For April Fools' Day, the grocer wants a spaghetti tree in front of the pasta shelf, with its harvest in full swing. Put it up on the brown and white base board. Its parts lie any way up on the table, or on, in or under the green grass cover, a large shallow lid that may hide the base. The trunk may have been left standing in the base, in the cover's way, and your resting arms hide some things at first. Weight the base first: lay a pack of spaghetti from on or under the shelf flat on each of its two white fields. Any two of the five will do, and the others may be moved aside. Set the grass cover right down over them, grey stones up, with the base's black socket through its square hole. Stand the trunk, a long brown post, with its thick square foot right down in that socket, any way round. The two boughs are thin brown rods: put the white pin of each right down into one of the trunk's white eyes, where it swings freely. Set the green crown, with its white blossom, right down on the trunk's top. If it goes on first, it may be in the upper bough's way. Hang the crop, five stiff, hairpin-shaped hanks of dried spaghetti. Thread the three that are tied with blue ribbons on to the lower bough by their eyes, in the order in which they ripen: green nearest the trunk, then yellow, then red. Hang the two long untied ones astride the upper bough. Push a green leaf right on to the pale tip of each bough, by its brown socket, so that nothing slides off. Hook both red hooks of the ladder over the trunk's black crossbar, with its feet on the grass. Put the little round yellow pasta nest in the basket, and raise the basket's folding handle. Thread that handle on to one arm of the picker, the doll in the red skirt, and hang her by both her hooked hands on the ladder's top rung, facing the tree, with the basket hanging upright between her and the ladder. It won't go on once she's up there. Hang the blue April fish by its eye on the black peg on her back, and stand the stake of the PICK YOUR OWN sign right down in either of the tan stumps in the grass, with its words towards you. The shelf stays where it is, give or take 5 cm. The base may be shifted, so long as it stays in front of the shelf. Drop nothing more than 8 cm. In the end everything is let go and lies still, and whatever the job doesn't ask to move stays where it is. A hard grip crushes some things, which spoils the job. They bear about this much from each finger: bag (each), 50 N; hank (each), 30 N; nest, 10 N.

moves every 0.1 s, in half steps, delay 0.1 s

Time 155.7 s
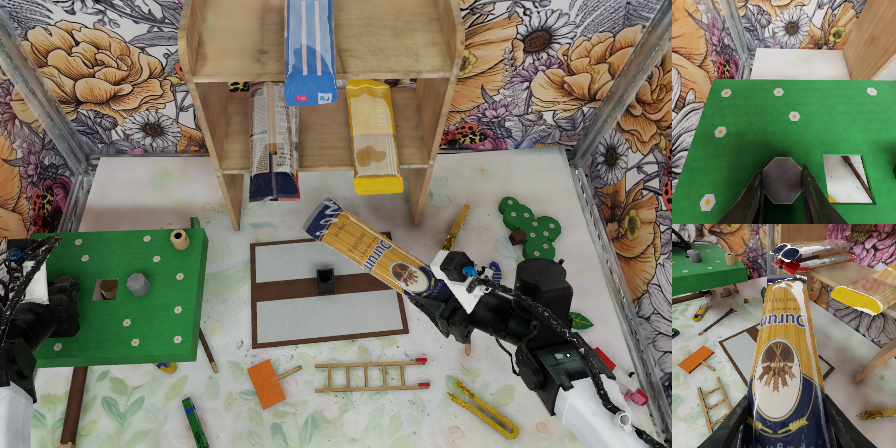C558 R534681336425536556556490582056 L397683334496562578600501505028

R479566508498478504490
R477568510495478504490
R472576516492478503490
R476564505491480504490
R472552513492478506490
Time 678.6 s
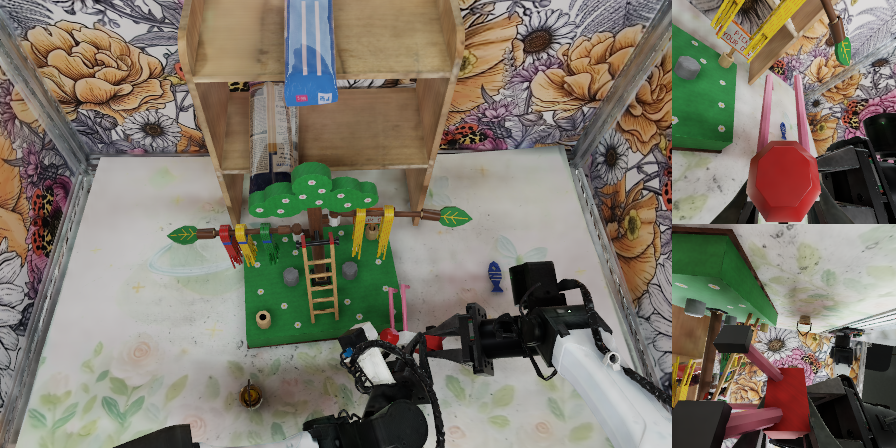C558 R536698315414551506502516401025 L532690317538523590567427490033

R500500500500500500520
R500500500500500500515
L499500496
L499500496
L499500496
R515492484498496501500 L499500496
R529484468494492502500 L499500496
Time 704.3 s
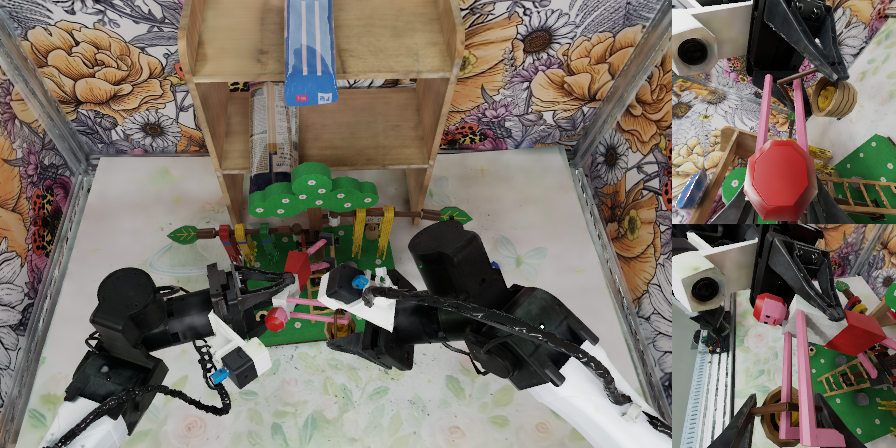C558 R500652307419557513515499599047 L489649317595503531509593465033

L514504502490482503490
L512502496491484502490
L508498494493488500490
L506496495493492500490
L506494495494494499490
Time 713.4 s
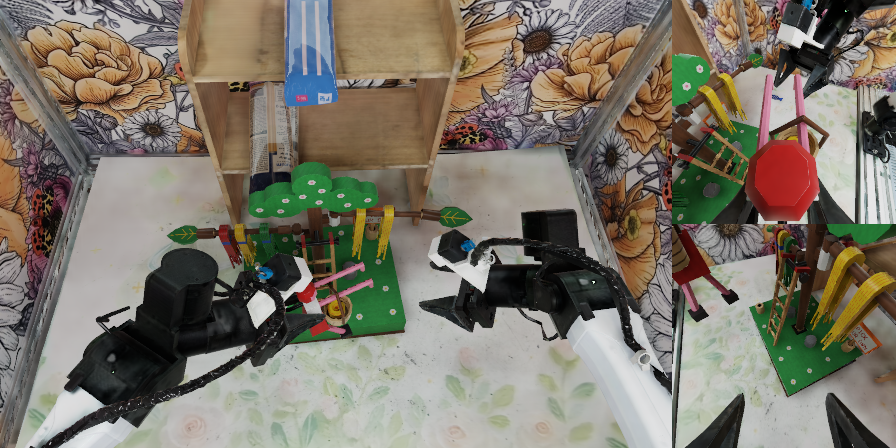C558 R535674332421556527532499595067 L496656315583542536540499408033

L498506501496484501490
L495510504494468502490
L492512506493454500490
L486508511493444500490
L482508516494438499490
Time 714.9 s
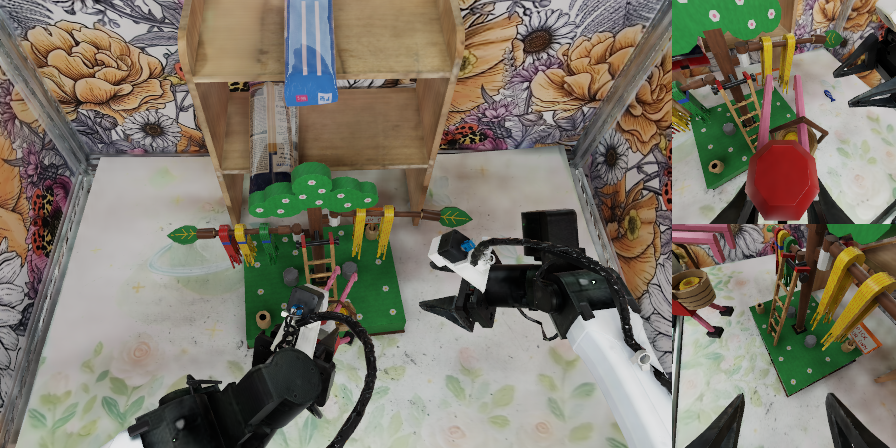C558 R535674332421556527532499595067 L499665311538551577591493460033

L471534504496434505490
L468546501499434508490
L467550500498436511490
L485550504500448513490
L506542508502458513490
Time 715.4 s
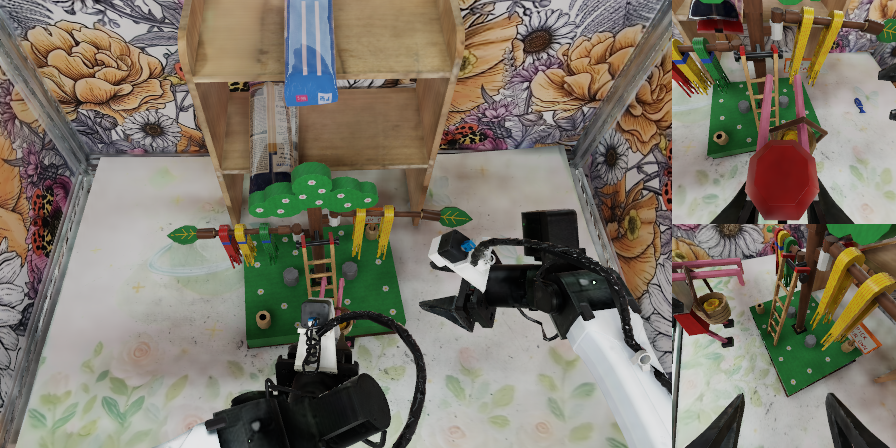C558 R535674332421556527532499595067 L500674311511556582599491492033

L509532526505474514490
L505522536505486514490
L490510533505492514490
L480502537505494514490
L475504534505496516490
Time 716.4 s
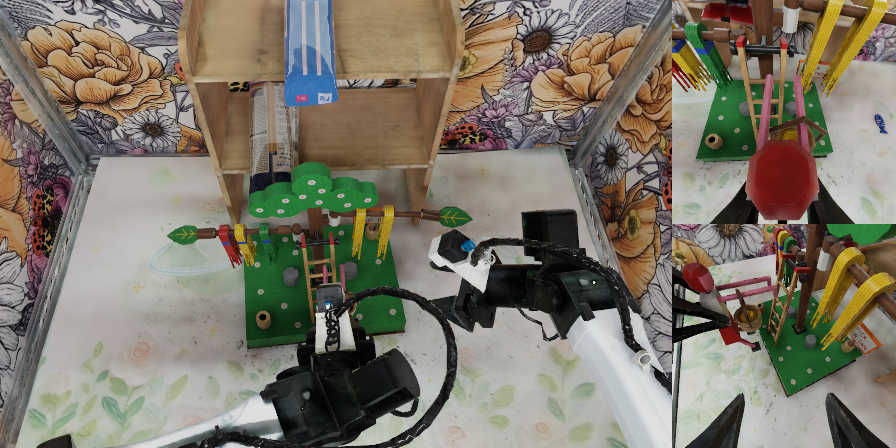C558 R535674332421556527532499595067 L503680320500555584599492506033

L467514510498498517490
L467512510499496516490
L471508504498498514490
L474504502500498513490
L477502500500498513490
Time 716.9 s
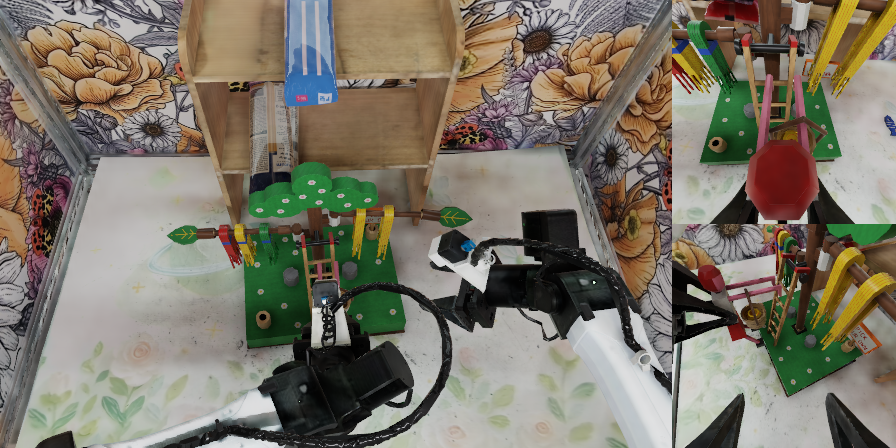C558 R535674332421556527532499595067 L501682322498555583600494507033

L476502498500498513490
L476500498500498513490
L476500498500498513490
L477502500500498513490
L480502500498498511490
L484502499500498510490
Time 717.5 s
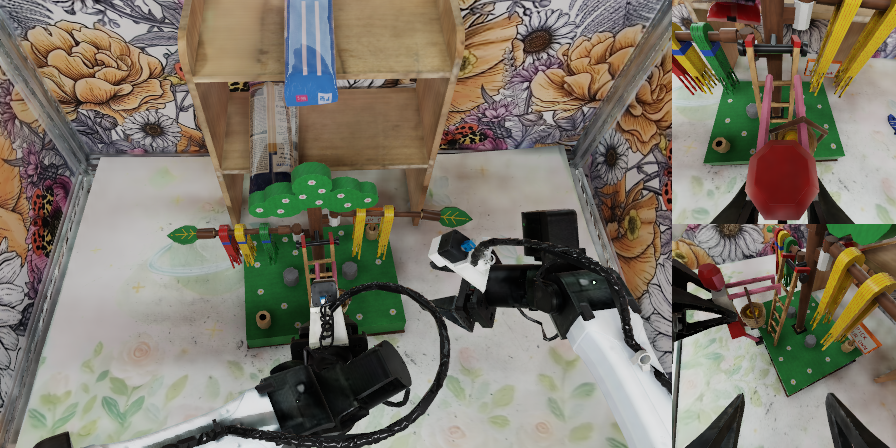C558 R535674332421556527532499595067 L500682322497555583600496506033

L490500500500498507490
L494498499
L497496502
L501496502
L501496502
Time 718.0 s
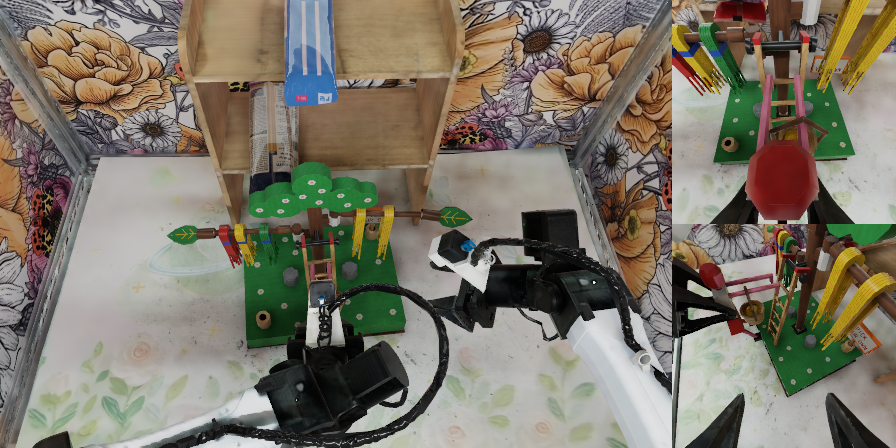C558 R535674332421556527532499595067 L498683322494556583600500507033

L503496500
L503498500
L503498500
L503498500
L503498500
L503498500
L504498509500498497490
L505496516500496497490
L504496519
L504500519
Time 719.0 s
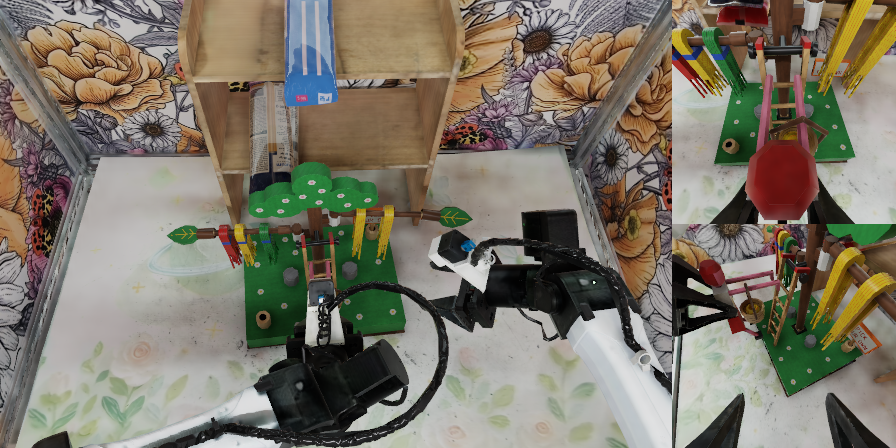C558 R535674332421556527532499595067 L498681322494555583600499508033

L506508518500496500490
L508512517
L509510518
L509508518500496500490
L509506518
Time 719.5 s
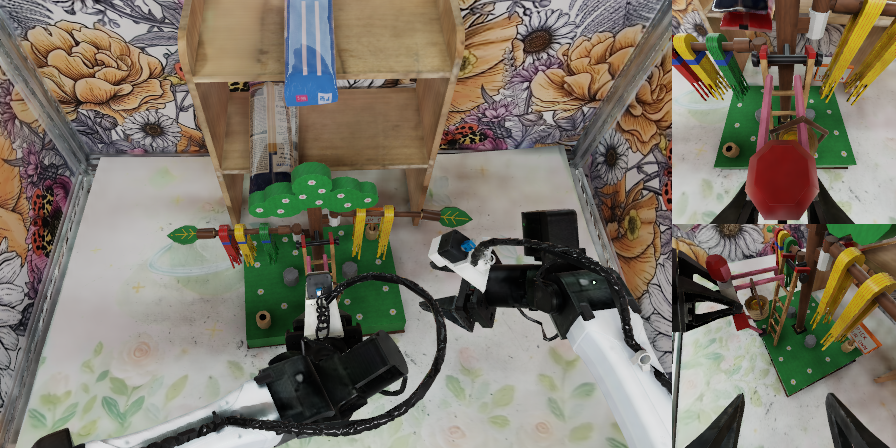C558 R535674332421556527532499595067 L497681325492555583599499510033

L510508520
L507510520500496500490
L510508520
L513506520500496497490
L514504522502496496490
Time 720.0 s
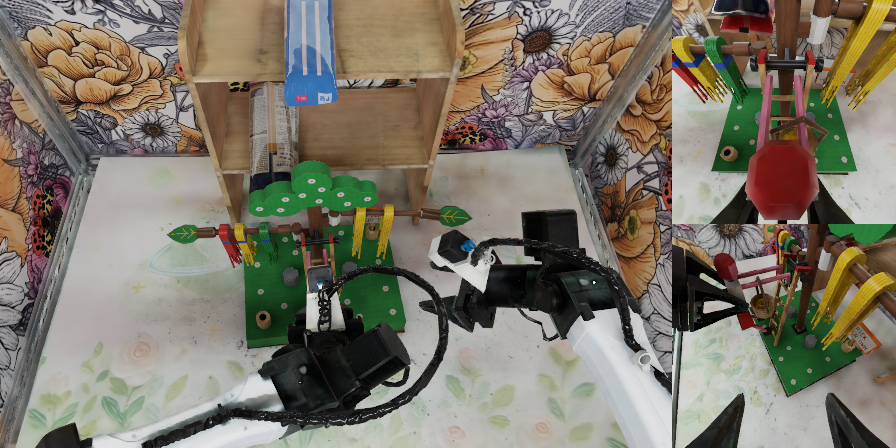C558 R535674331421556527532499595067 L498681327491555583599499512033

L513508518
L514514512503500498490
L513522508
L509528506
L504536502
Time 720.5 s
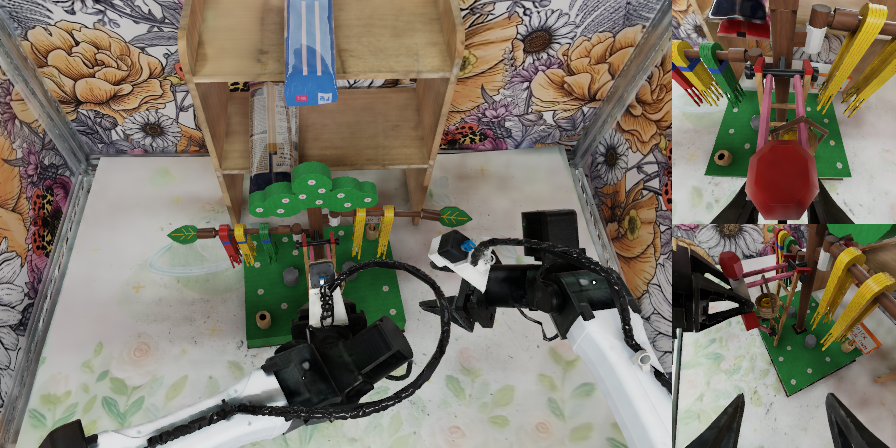C558 R535674331421556527532499595067 L499680329491553584599496513033

L502540499498502507490
L502538499498502507490
L502532499496502505490
L503528500
L503524500
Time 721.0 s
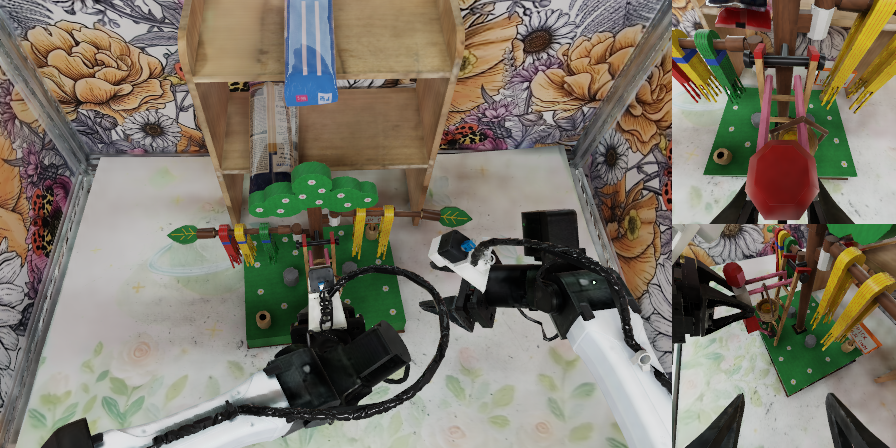C558 R535674331421556527532499595067 L498684328491554584599497513033

L504522499
L504522499
L504522499
L504522499
L503518500
L503510500
hold
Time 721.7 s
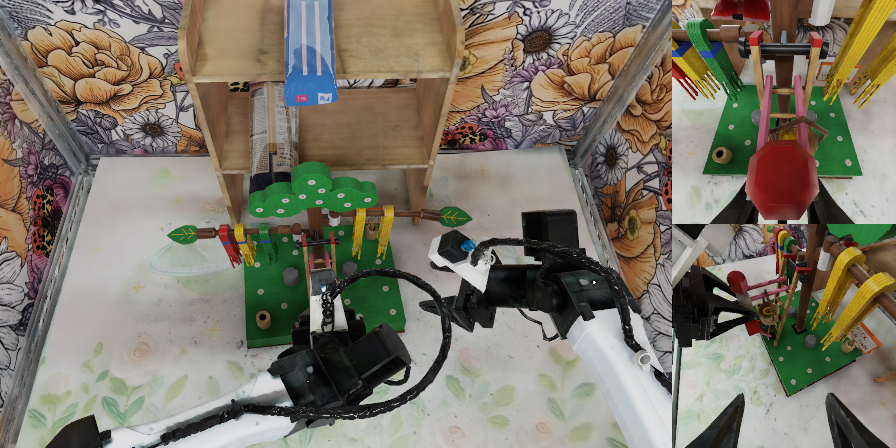C558 R535674331421556527532499595067 L498686328490554583599499513033

hold
hold
hold
L502500499500500500523
L502500499500500500523
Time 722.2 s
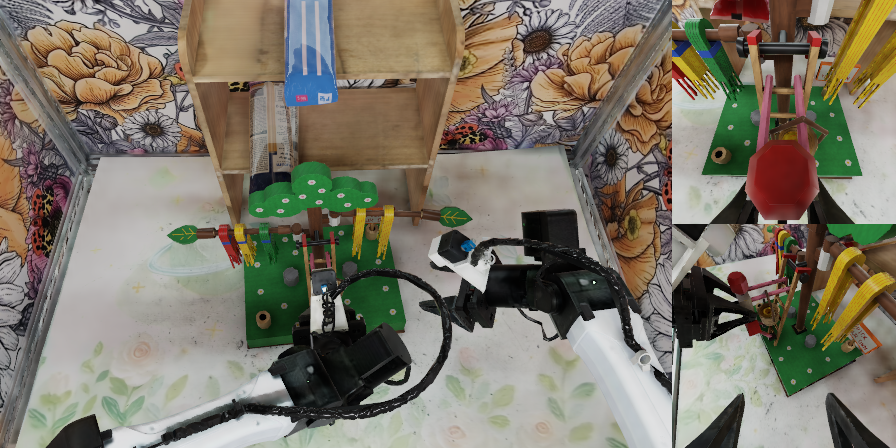C558 R535674331421556527532499595067 L498686328490554584599499513036

L502500499500500500517
hold
hold
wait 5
R511512502493508498494 L486492478498494504500
R523522500487518492494 L472486456496490508500
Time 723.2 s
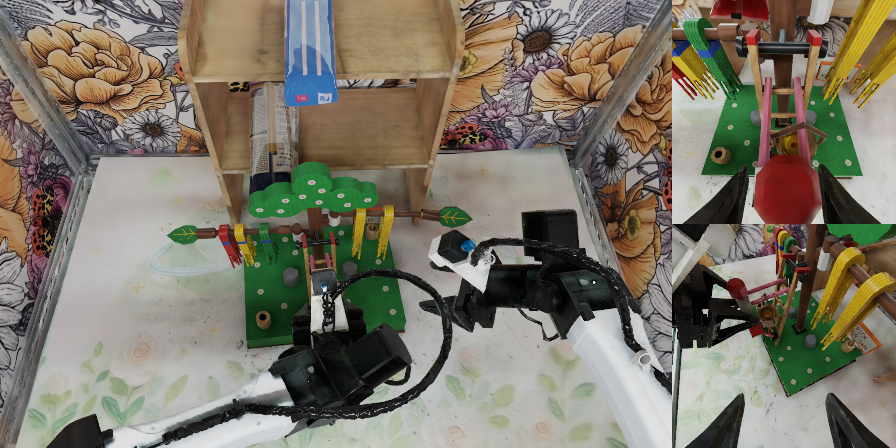C558 R535674331421556527532499595066 L498687328490554583599499513055

R533532500480526487488 L487468442499494506500
R542542499475532484488 L503450440504498502500
R552552499472538479491 L524438449508512494500
R560562497468542477500 L536434458509522488500
R566566495466544475500 L520442467512532489500
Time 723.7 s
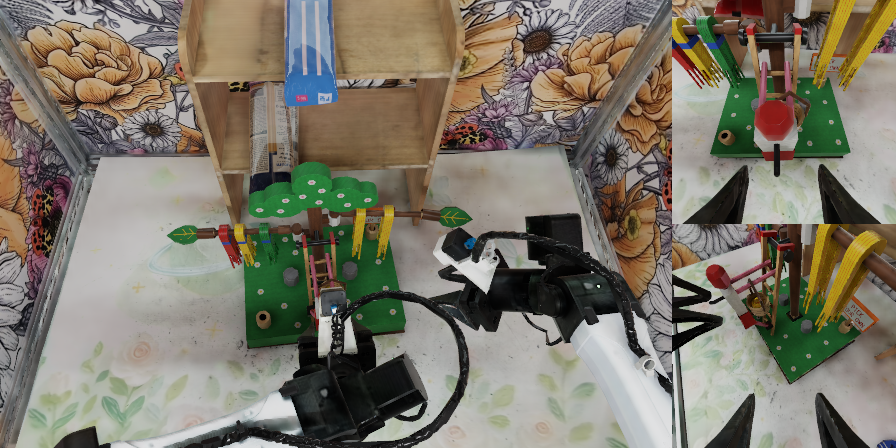C558 R540678331428562531544506590049 L502683318492555583600500509055

R568566494466546475500 L508446474513542488500
R568564494468546474500 L489466478513548490500
R570562493468546474500 L484478482513554490500
R570562493468546474500 L492482486511552492500
R571562492468548474500 L498482491511546492500
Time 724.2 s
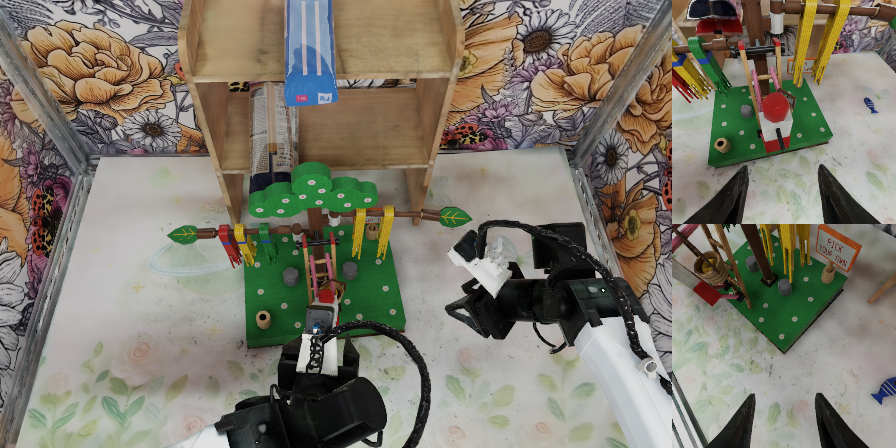C558 R550687331445576534565514575049 L498679313514550585599497486055

R570564490468548474500 L510478493510542490500
R570566490467548472500 L509484488508540491500
R570566490465546474500 L505486486508540491500
R573570490465546474500 L504484485510540490500
R573570490464546472500 L504484485509540488500
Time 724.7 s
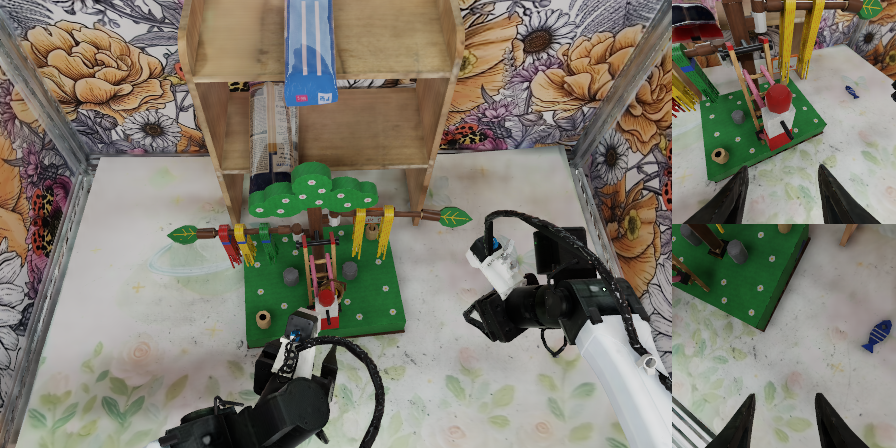C558 R561695330463587532583516553049 L495680311532547582594498465055

R571568492465546474500 L505484484509540488500
R568564504465544474500 L507482482509540488500
R569560516465544474500 L506482481510540487500
R564554539465542474500 L506480481512540486500
R563546558465542474500 L506478478512542486500
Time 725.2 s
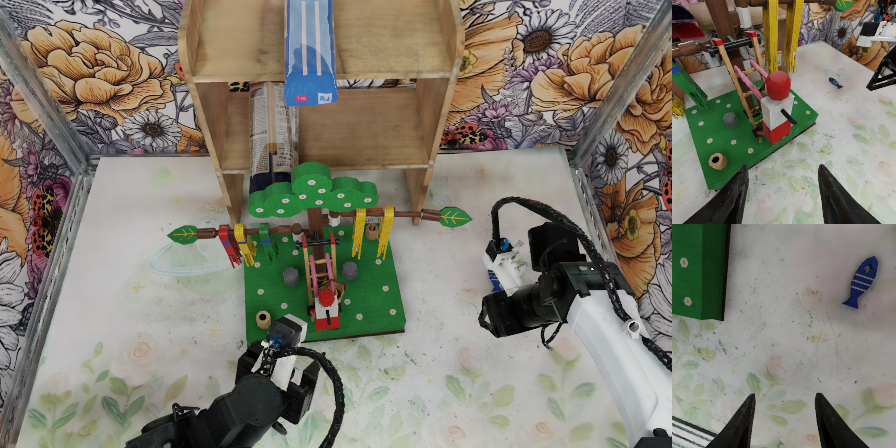C558 R571706332480596520595514528049 L491681309546546576586497449055

R556540568469536476500 L503474478514544485500
R552536569473532478500 L500472477516546485500
R546532558476526481500 L500472477518546484500
R542530559478522481500 L501474474521550484500
R540530560480520483500 L501476472522554483500
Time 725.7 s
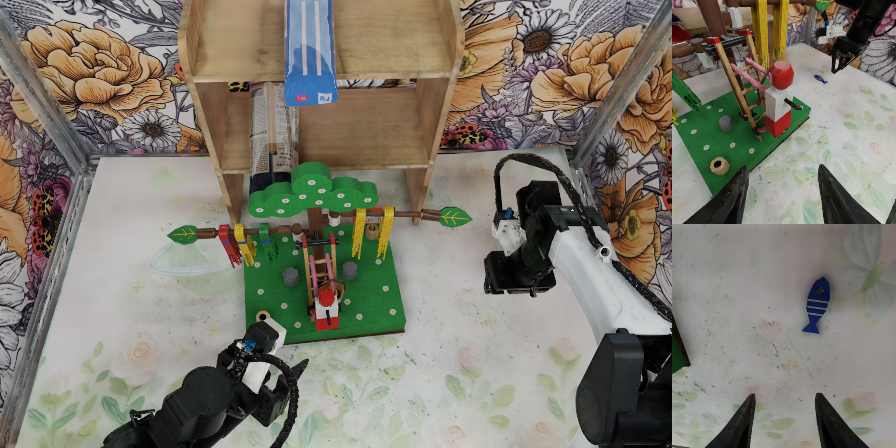C558 R578712349492599509599507509049 L486682308560542569577496436055

R534528539481516484500 L507472472521548484500
R533526528482516486500 L509472468525550484500
R533524520482514486500 L506474468528554484500
R530522533486512488500 L493484470532556486500
R526526538490508490500 L490488467535558486500
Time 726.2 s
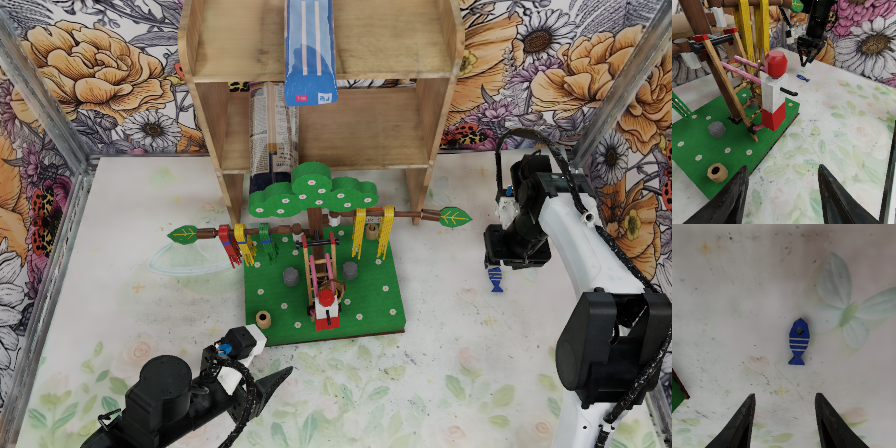C558 R580714361496600505600504501049 L480685308573536558563496423055

R520526517491506492500 L490498467533558488500
R519522498490504493500 L493506470530554490500
R519518488490504493500 L500498473526546491500
R519516488491504492500 L502496473524540492500
R518516491491504492500 L501496474523534490500
